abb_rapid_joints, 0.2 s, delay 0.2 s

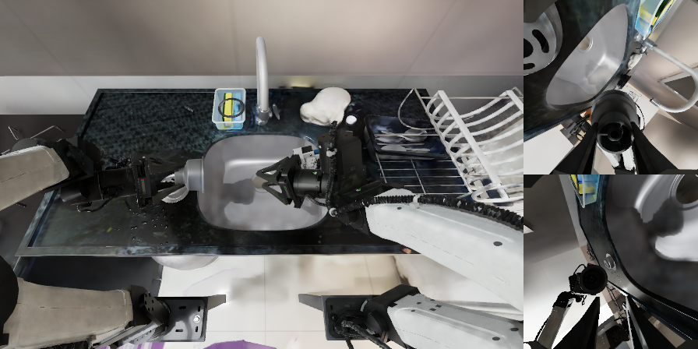R joints 22 83 31 13 -40 77, 279 0 110, 32 82 -47, -39 -34 -86, 35. L joints 26 95 50 -53 66 -26, 284 195 121, 35 -85 -40, 64 -9 76, 42. Camera 56 10 559, 46 -1 -89, -1 -100 1
T_ROB_R: MoveAbsJ [22.0,82.6,31.2,13.4,-40.2,77.4], vmax, fine, tool0;
T_ROB_R: g_MoveTo 34.9;
T_ROB_L: MoveAbsJ [25.8,94.6,50.1,-52.5,66.3,-26.2], vmax, fine, tool0;
T_ROB_L: g_MoveTo 42.4;

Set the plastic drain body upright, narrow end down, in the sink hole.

T_ROB_R: MoveAbsJ [27.4,94.5,28.9,43.5,-44.1,97.2], vmax, fine, tool0;
T_ROB_R: g_MoveTo 36.1;
T_ROB_L: MoveAbsJ [22.4,85.0,39.0,-31.2,76.0,-52.8], vmax, fine, tool0;
T_ROB_L: g_MoveTo 38.0;
